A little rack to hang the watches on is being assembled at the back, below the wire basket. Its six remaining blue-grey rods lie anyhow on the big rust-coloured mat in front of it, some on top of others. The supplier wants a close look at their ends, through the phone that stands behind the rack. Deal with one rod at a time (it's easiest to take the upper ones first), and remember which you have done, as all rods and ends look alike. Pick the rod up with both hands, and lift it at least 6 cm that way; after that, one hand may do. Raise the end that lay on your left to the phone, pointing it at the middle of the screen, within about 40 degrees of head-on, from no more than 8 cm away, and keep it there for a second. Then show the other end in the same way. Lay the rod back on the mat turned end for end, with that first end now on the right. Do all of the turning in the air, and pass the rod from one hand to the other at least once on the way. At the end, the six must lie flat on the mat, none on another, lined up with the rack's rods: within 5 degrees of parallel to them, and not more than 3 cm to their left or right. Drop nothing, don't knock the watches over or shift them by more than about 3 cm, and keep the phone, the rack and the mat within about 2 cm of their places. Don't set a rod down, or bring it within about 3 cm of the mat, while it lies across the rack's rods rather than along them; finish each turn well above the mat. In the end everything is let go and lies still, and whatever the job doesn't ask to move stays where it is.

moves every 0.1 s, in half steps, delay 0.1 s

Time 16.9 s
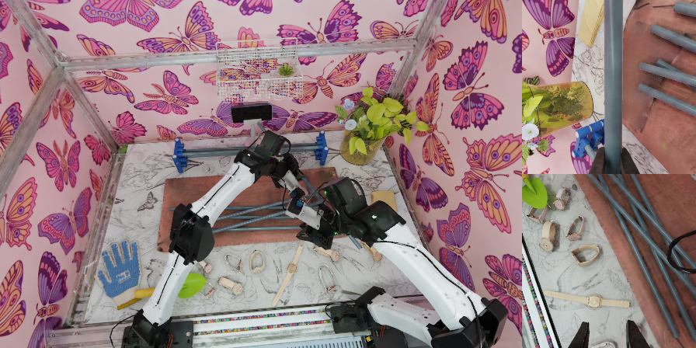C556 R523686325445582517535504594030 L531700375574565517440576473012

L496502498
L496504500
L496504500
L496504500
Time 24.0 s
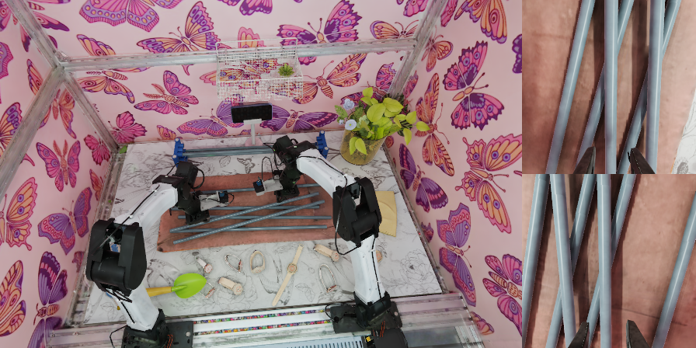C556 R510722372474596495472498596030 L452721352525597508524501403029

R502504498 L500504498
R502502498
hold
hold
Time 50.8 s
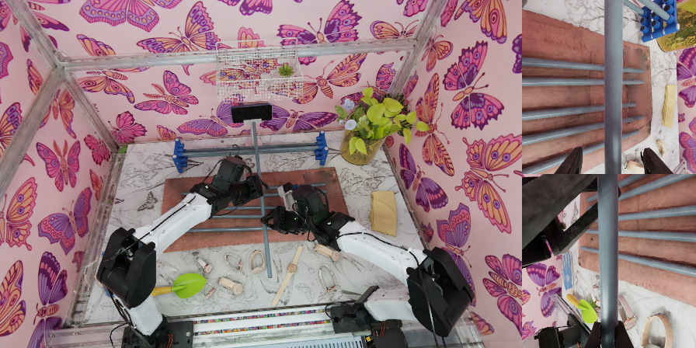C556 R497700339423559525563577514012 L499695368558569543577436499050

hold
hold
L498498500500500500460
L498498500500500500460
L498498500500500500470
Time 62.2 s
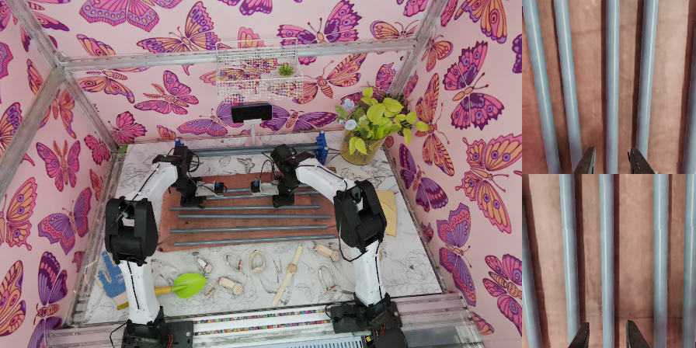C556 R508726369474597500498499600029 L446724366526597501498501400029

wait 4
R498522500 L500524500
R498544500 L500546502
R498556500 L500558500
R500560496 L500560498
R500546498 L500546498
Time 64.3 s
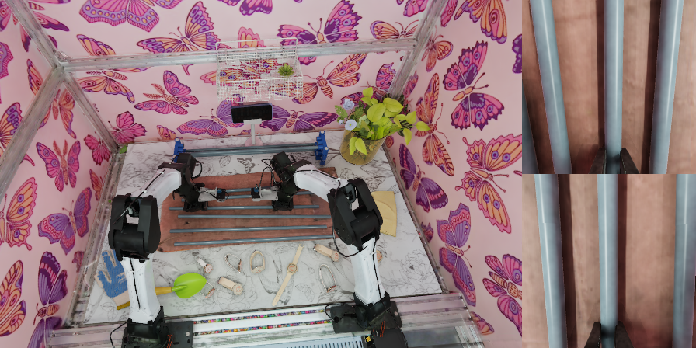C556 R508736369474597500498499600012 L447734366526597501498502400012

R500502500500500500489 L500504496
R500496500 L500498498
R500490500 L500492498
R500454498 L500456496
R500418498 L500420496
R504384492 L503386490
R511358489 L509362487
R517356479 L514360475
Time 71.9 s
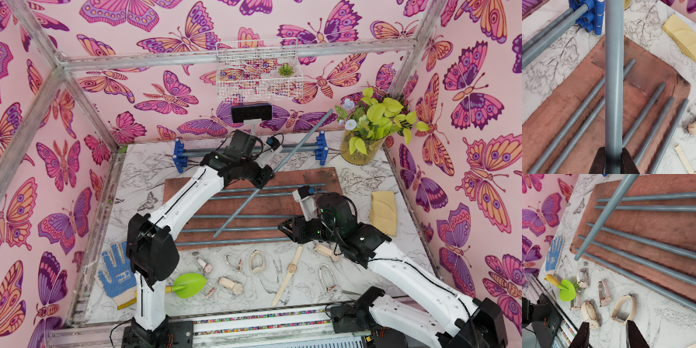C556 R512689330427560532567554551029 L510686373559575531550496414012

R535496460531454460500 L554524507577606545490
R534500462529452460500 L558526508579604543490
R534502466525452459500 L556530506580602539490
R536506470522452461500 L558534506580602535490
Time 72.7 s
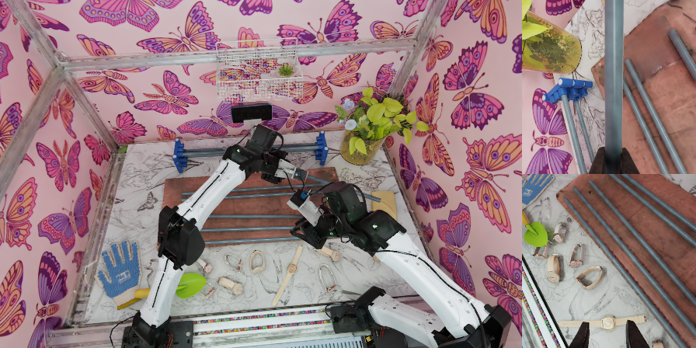C556 R519685326439576523549513586029 L523694377565571527457564436012

R525514484506468474500 L553538489548576499490
R525514486503474478500 L545530487540564495490
R519514483501484484500 L531522486526542496490
R513510485499490490500 L523516489516528495490
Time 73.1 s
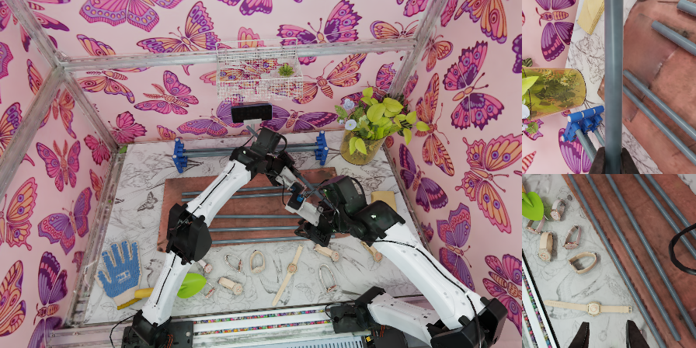C556 R522685326444580519537504593029 L527698377572566520442574466012

R511510487496496494500 L517518491506516498490
R509508489496498496500 L515522491500510498490
R509506489494500496500 L512524493498508500490
R509506489494500496500 L510524493498506500490
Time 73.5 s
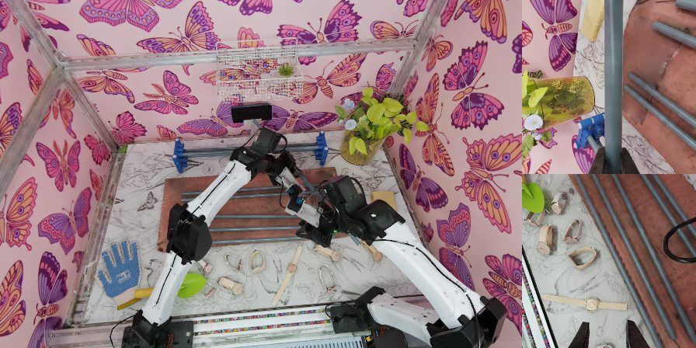C556 R522686326444581518535503594029 L528697377574564519441576472012

R507506490494500496500 L510522493
R504504494 L506516494
L504510494
L500510496
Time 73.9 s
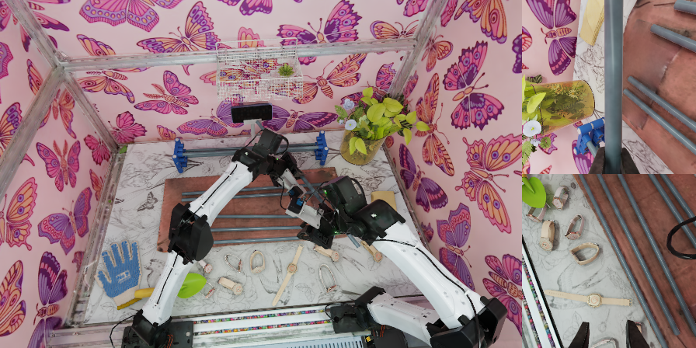C556 R523686324446582516535505593029 L530699376575564518441576474012

L498510500
L498506500
hold
hold
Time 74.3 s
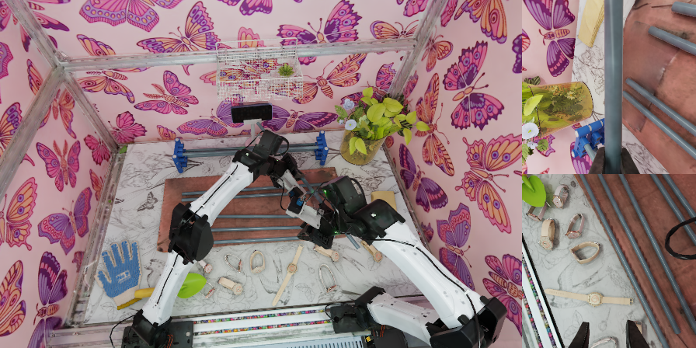C556 R523686324446583516535505593029 L529700376574565517441576473012

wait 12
R500502502 L484504499492486507490
R500504504502498500500 L470508496485474515490
R499512508502496498500 L440518492472454524490
R501516510504494496500 L419512487466436532490
R501524514504492496500 L397502481462422536490
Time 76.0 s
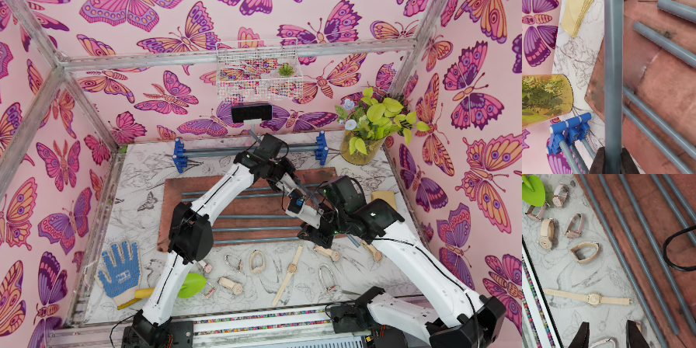C556 R523687325446583516535504594029 L525707375565573518438566457012

R501528514504490494500 L385490485462412534490
R503536516502490492500 L375508484454408529490
R503542514501488492500 L367534488446406525490
R505544514501488492500 L366560492441410516490
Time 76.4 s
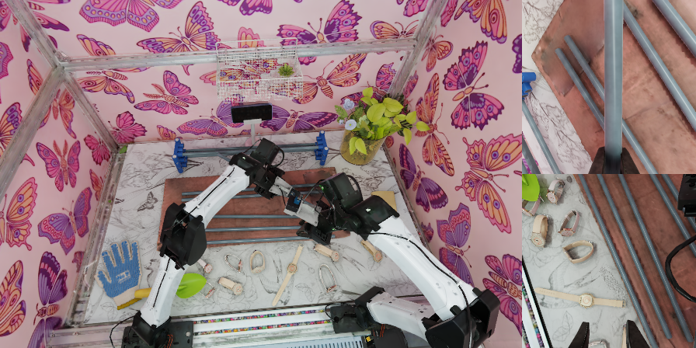C556 R523690328448584516531501595029 L510713369541589518455538419012

R505544514502486492500 L362574497439412512490
R503544512502486492500 L380572500445422507490
R503546514502484492500 L406570498452432501490
R503546514503484490500 L448564493466456498490
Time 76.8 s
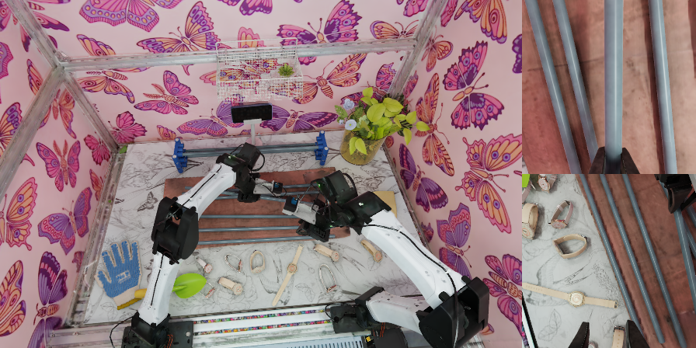C556 R523695331450586514526499597029 L492724371530595507491510401012

R503548514503486490500 L477568489478476497490
R505548514503486490500 L497550492488490497490
R507548514503486490500 L504530496496496496490
R507548516501486490500 L506510504
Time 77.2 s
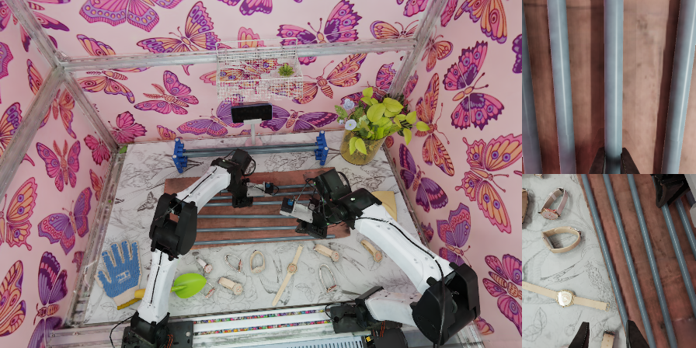C556 R523700335453587513519496598029 L488733370529596501502501400012

R507548514501486490500 L502504502
R507550514501486490500
R507548514501486492500
R505548516501486490500 L498502496496498498514
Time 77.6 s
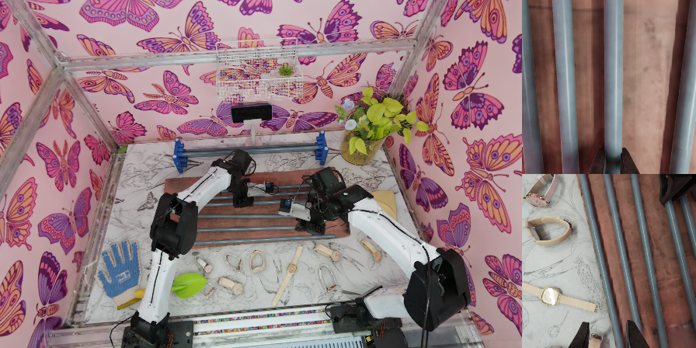C556 R523705339456589511513495599029 L489733370530595503502502400012

R505548516501486490500 L498502496496498500514
R505546516501486490500 L498490496498500500512
R503542520501486490500 L496482496
R500540524501488490500 L496446496
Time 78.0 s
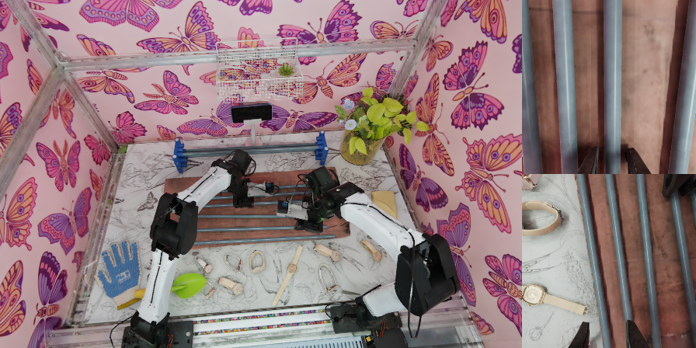C556 R524712342460591508507494600029 L489733370530595502502501400025

R498538530501488492500 L496412498
R494536536501490492500 L464406494500502500505
R493536540499490490500 L431420482500502500505
R487536541497492488500 L388450459498506504500
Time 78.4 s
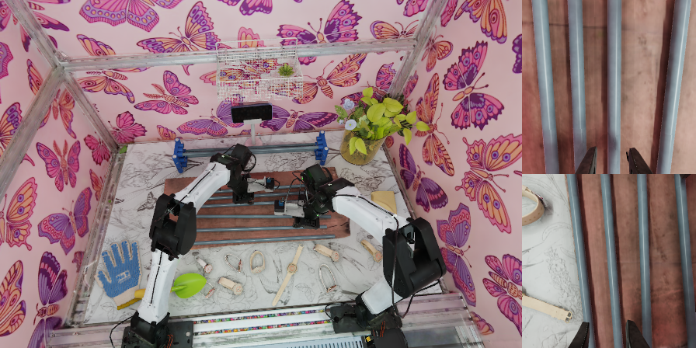C556 R522718348464593506502495600029 L487726369531595501502500400029

R483536543497494488500 L361468453500508506500
R481536541495496488500 L363480453504512506500
R478536537493498486500 L377490454510514507500
R478530527491498487500 L406494464512516505500
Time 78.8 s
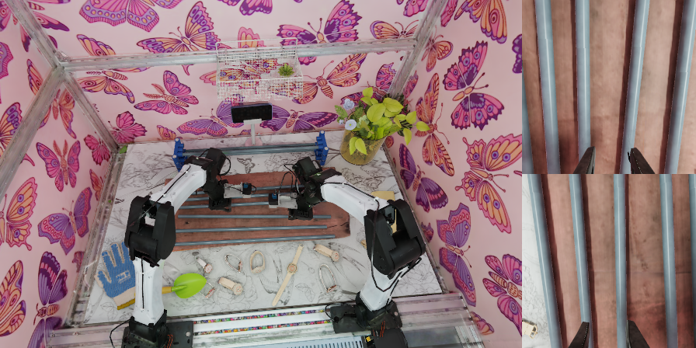C556 R519723358468595505501495600029 L465726360527596495503494400029

R481526513491498487500 L425492475516516505500
R494520494491500489500 L456484497516514503500
R501516484491500491500 L476480504516512503500
R505512478488500493500 L487476509514510503500
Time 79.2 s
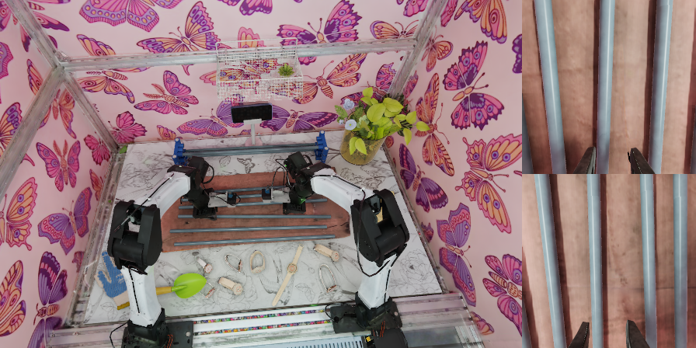C556 R516725362471596505500494600029 L457728356527596496499496400029

R503512478490500495500 L490478505510506505500
R503512480490500495500 L490476503510504505500
R503514478490500495500 L490476503508504504500
R503512480490500495500 L492480501508504502500
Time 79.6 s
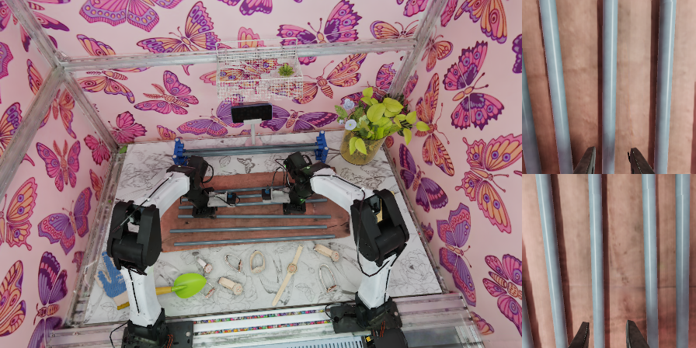C556 R517725361472596504500496600029 L456726357526596498497499400029

R503510484492500498500 L494488500
R503506490 L494498498
R502502496 L496504498
L496504498
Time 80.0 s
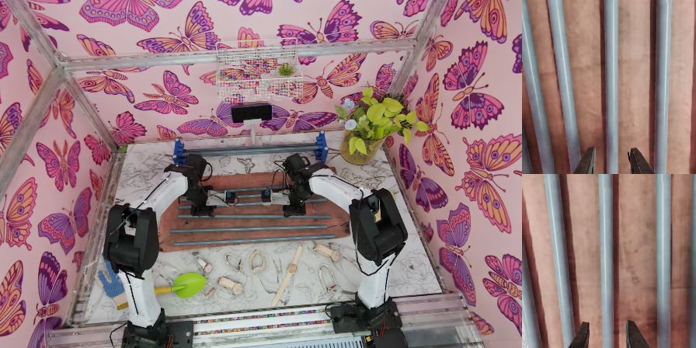C556 R517726359474596501500499600029 L456724357526597501495502400029

L498504498
L498504496
L500504496
hold
hold
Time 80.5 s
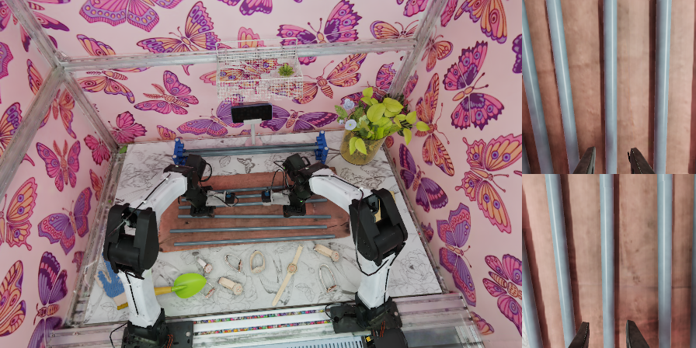C556 R517726359474596501500499600029 L455725357525597500496502400029

hold
R498524500 L502522502
R498546500 L502544504
R498556500 L502554504
R498550504 L501558508
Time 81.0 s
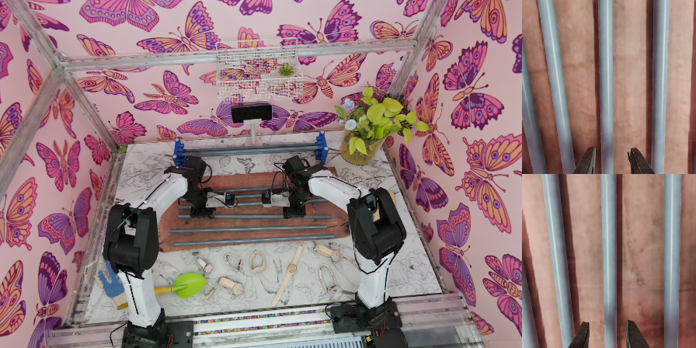C556 R517730359474597500500500600029 L455727356525597499496501400029

R493530510506498502500 L503550510
R491516513508498504500 L503540512
R493508512506498504500 L503528512
R496506508 L503524510
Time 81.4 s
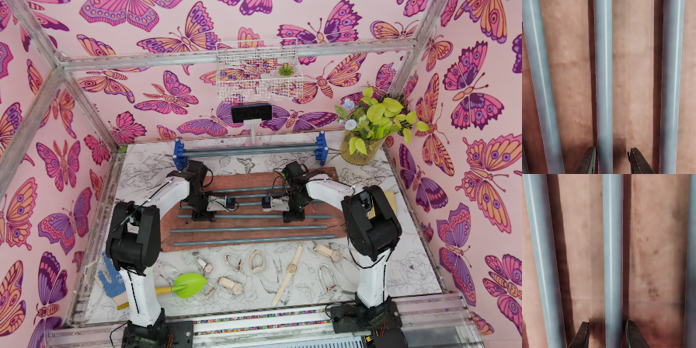C556 R517736359474597500500500600029 L455732356525597500496501400029

R498506504 L502522506
R498504504 L502522502
R498504504 L500520502
R498504504 L502520502
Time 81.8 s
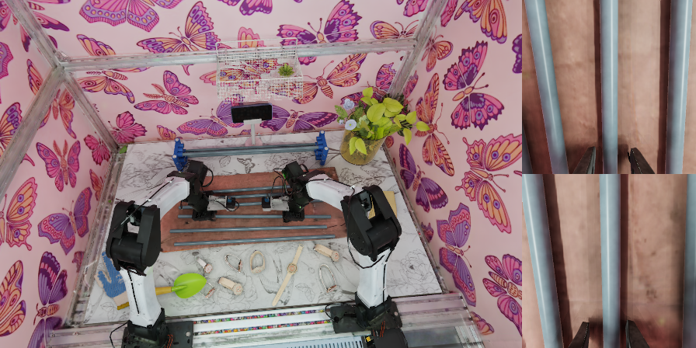C556 R517736359474597500500500600029 L455733357525597501496502400029

R498504504504500502471 L500516502496498500471
R498504504504500502471 L502510502498498500471
R500504504502500500488 L502506500498498500489
R500506502502500500489 L502504500498500500489
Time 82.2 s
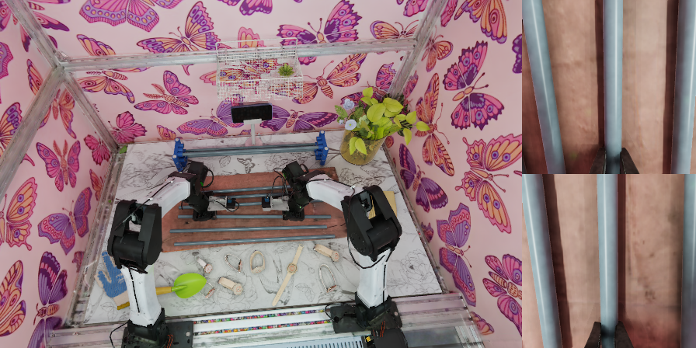C556 R517736359473596500500500600012 L455734357525597500496501400012

R500506502502500500489 L502504498498500500490
R500506502502500500489 L502504498
R500498502 L502498498
R500492502 L502492498
R500456502 L500456498
R500422502 L502420500
R502386496 L502386494
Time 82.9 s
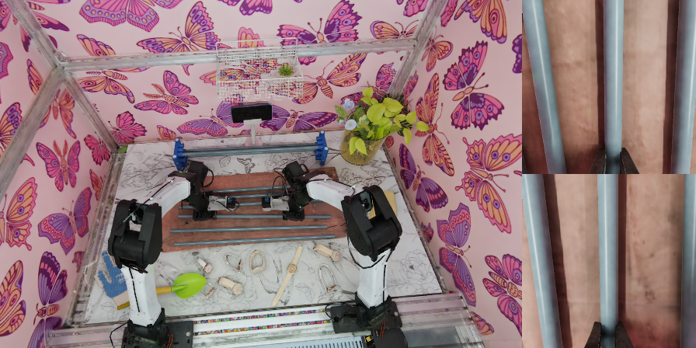C556 R517734359473596499500501600012 L455732357525597498496499400012

R506360492 L507362490
R509360483502498498490 L507362478502498500490
R512368475 L506370470500498500490
R512392467496498500490 L506392462496496500490
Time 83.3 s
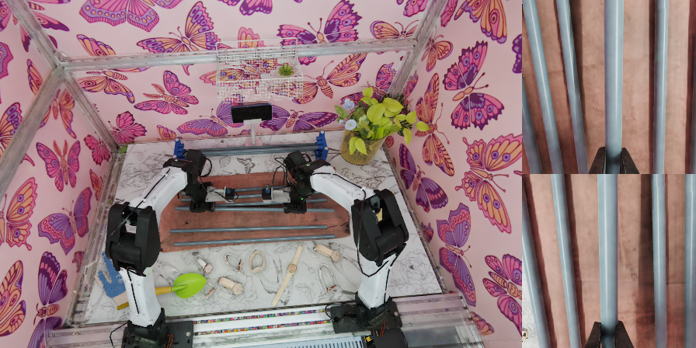C556 R517719359473596500500500600012 L456717358525597499495500400012

R512410463494498500490 L507408458492498501490
R515430459492498499490 L509416456490496499539
R514442461492498498490 L511418457492496499539
R508458462490512501490 L522416461493480492528
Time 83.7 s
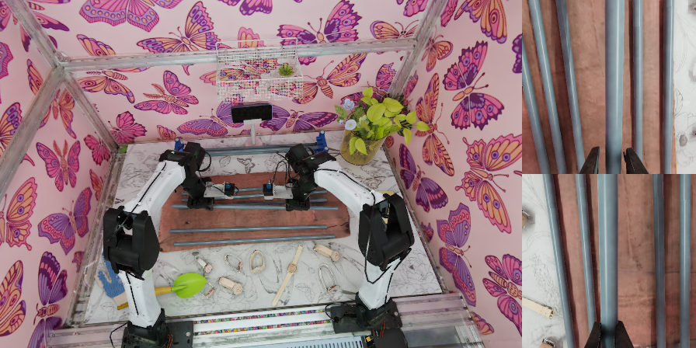C556 R519713355474596495501505600012 L457709355524597494496495400049

R498466468488528505490 L532414464493466484500
R484466469485550515490 L546410473494446476500
R474468468481564523490 L555406481494432470500
R460462471480574533490 L565414488492420463500
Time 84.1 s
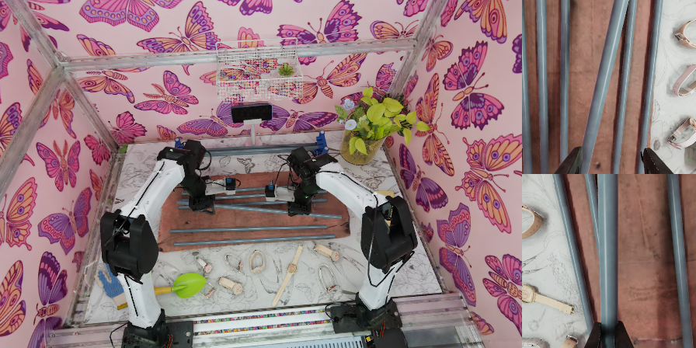C556 R519713350472595491518515597012 L461702352531595494517488402050

R449456477480580539490 L570426494488412461500
R439450480479582545490 L576436505487408459500
R435444484479584549490 L579436517489404457500
R431440488479584553490 L581436523489402455500
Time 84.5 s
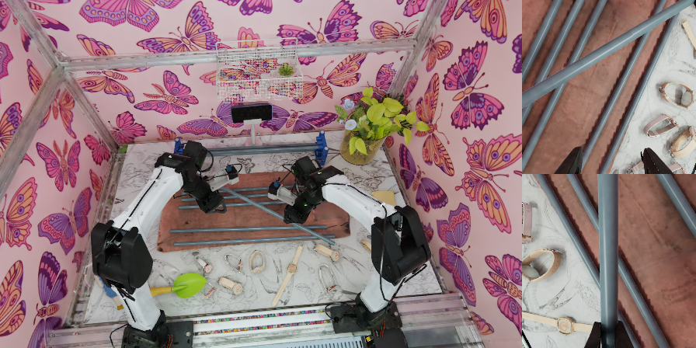C556 R514713344455589493551532580012 L471698352544590501554474420050

R430436494479584555490 L580434531491402453500
R430432498478582557490 L580432537491402451500
R432428504480580557490 L577434543493404451500
R433424508482576557490 L573438547495408452500
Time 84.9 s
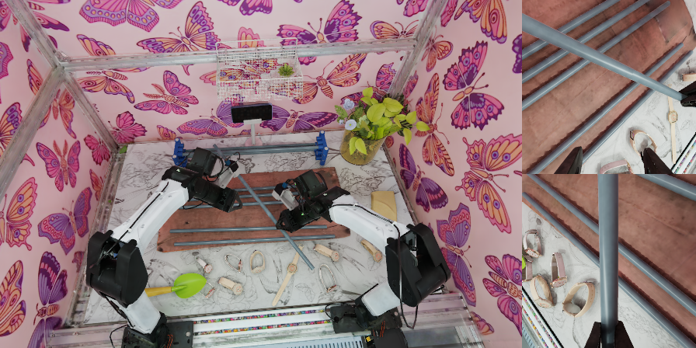C556 R507712339438579503570553549012 L482697355554583515578457455050

R435420512484572557490 L571440551497410454500
R441420516489564551490 L565444552501418458500
R448422523493558548490 L563446554505426460500
R462428530502542536490 L551458555510446471500
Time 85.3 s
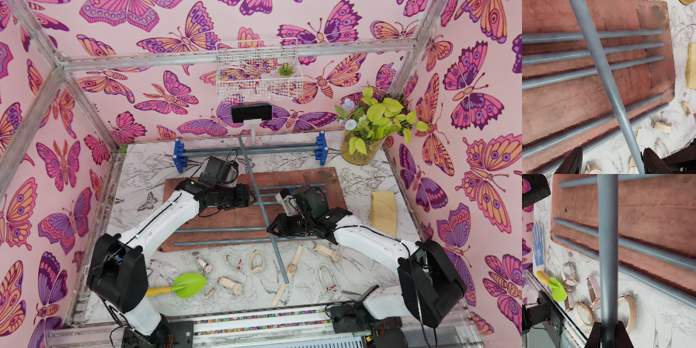C556 R501709335428568512569569522012 L491697360557577528582444487050

R476434533508528527490 L543474555511464479500
R484440533513518519490 L531486548513478487500
R488446525515512513490 L528488540513486491500
R491450521515508511490 L522468529517492491500
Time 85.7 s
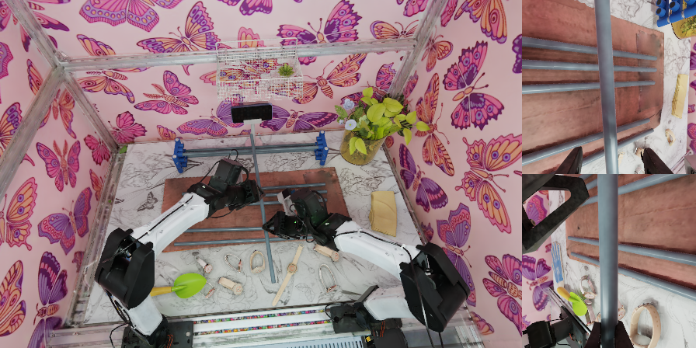C556 R498707337425563519565575510012 L496701365556575536579439503050

R493450520515506509490 L519452523519496489500
R491456515515504509490 L515446521519496491500
R493466512512502507490 L513448519517498491500
R493478510508500504490 L511452517516498493500
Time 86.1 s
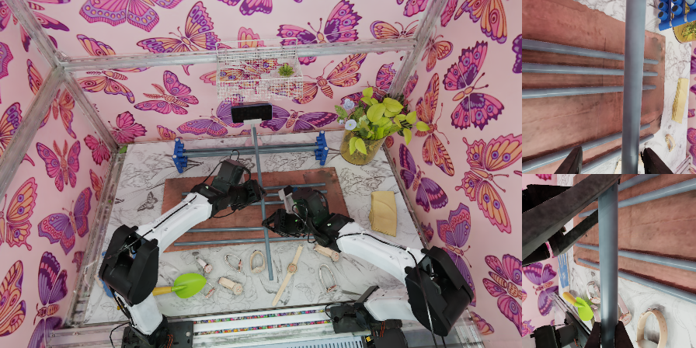C556 R498702338423559524563577513012 L497701366557574537579438503050

R496488508 L511452517516498493500
R498492506 L511454515516498493500
R498496504 L509458511512498495500
L504466504508500497500
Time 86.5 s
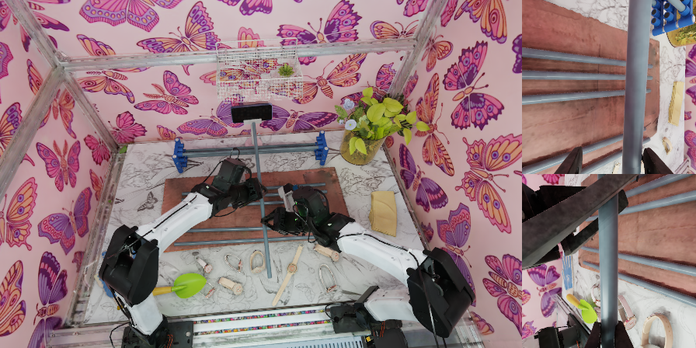C556 R497700339422558525562577514012 L498699368557571540578437501050

L500474502506500496500
L498482500
L498494498
L498504498
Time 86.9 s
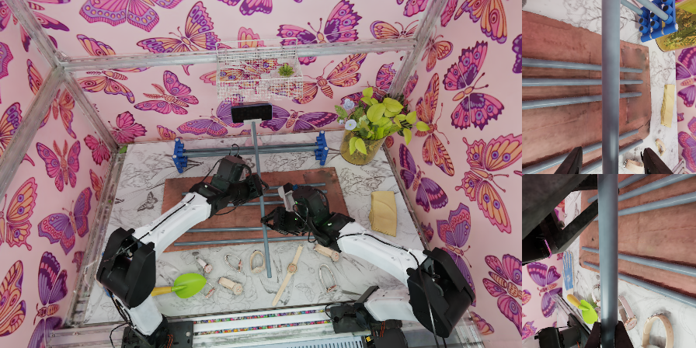C556 R497700339422558525562577514012 L499694368559568543576435499050

L496510498
L496510498
L498510498
L496510498
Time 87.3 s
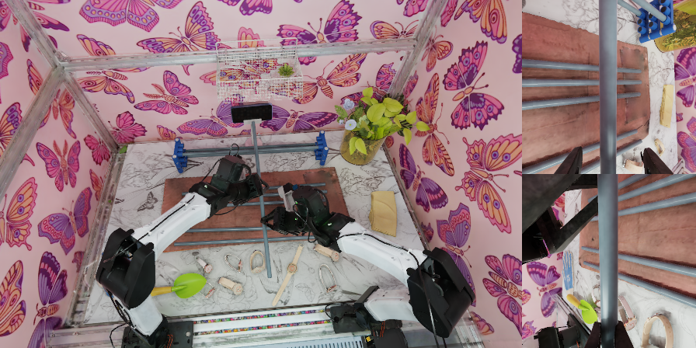C556 R497701339422558525562577514012 L499694368559568543576435499050

L496510498
L496510498
L498510498
L498510498
L498508498
L498506498
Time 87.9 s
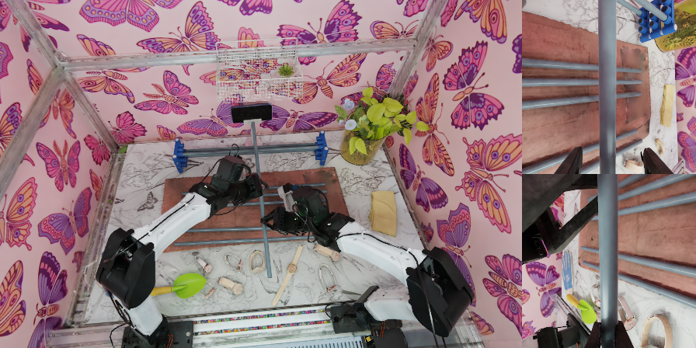C556 R497701339422558525562577514012 L499695368559569543576435499050

L500504498
L500504500
hold
L500504500500500502460
L500504500500500502460
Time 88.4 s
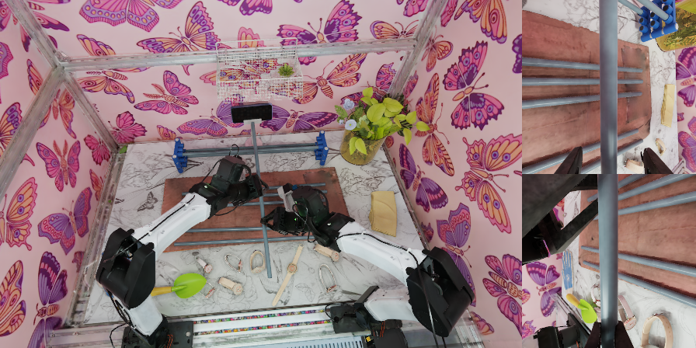C556 R497701339422558525562577514012 L498695368559569543576435499031

L500502500500500500469
L502500500500500500488
L502500500500500500489
L502500500500500500489
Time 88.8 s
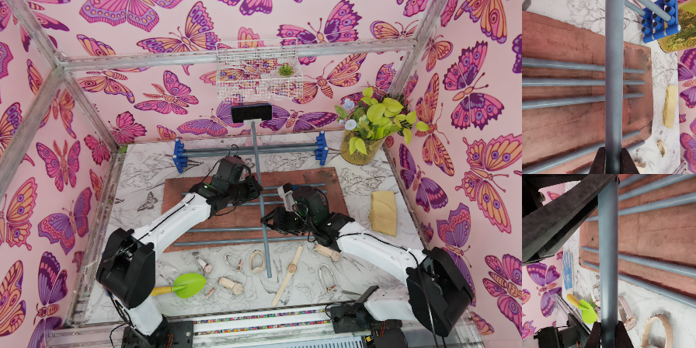C556 R497701339422558525562577514012 L498695368558569543577436500012

hold
R506496496500500500519
R512492495500500500519
R523482489504508502516 L506496502504508502490
R535472486508514504500 L508492504508516506490
R548472477514510501500 L513486509517538517490
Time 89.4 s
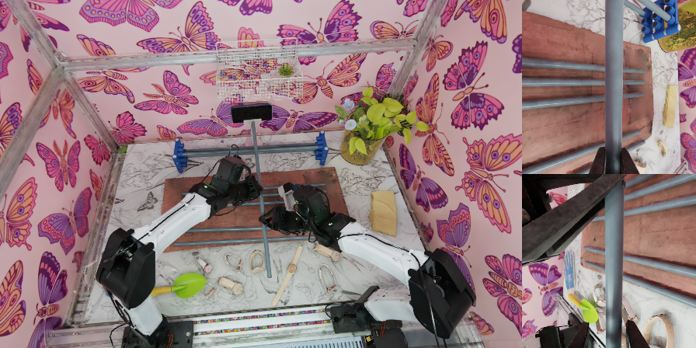C556 R498696339421555528560578517030 L498695368558570543578437498012

R556486473514506493500 L519478511526556528490
R556502469517496483500 L525470514538576536490
R556512465520490473500 L525470510543588543490
R557518459524482467500 L526476508551598547490
